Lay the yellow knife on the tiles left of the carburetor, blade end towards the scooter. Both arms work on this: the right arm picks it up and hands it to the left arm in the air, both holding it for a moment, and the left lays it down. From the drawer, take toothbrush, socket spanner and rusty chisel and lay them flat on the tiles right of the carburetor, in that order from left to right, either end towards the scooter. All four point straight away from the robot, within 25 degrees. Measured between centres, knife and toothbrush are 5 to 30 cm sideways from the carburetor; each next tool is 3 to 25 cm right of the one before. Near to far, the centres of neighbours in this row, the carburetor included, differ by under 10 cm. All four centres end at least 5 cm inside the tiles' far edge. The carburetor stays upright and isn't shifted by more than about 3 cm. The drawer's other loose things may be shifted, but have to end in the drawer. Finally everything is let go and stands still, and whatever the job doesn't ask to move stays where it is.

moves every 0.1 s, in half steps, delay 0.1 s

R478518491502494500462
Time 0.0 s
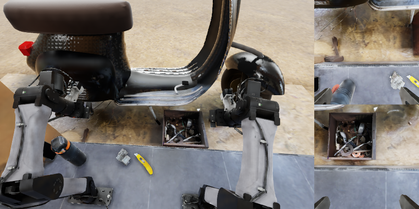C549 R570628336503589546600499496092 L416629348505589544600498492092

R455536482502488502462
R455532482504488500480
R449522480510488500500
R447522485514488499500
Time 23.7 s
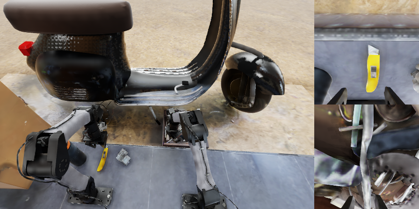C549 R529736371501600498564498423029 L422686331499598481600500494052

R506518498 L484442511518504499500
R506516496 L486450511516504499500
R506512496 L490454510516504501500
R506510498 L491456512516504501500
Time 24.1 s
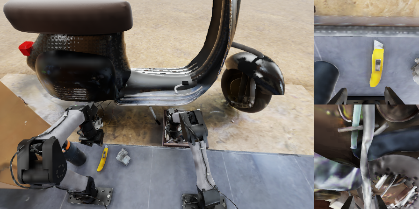C549 R529737371501600498564498423029 L418681331500599486600499495052

R508510496 L493454514516504501500
R506510496 L491454514518504501500
R506508496 L491454514518504501500
R504504500 L493460512516504501500
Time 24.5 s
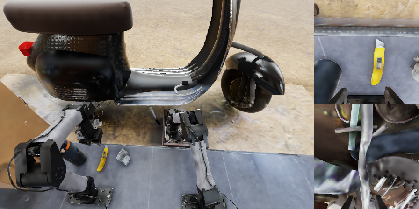C549 R530738370501600498565498424029 L417678332500599489600499495052

L495466512514504499500
L497470512512504499500
L499470512512504501500
L501470512512504501500
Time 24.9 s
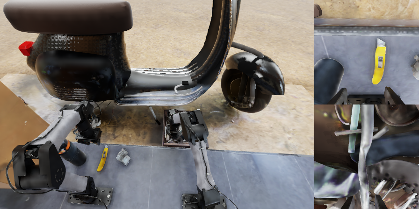C549 R530738371500600499566499425029 L417677332500599490600499495052

L501472514512504501500
L501476512512504501500
L500486506506502500500
L500494502
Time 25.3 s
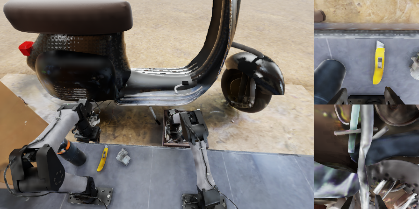C549 R530738371500600499566499425029 L416674333500600495600500494052

hold
hold
hold
hold
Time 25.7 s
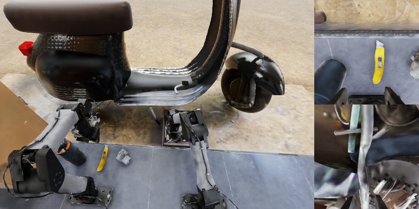C549 R530738371500600499566499425029 L416673333500600495600500493052

R500500498500500500472
R500500498500500500472
R498500500500500500489
R498498502500500500493
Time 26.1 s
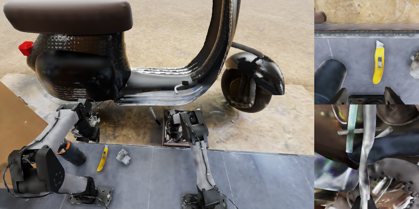C549 R530739370500600499566499425009 L416673333500600495600500493052

R498498502502500500493
R498498502500500500493
R498478502
R498456502
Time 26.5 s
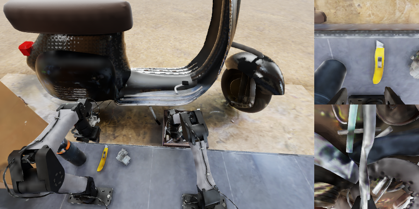C549 R530739370500600499566499425009 L416673333500600495600500493052

R498428502
R498400500
R498384504
R497380512
R497408512
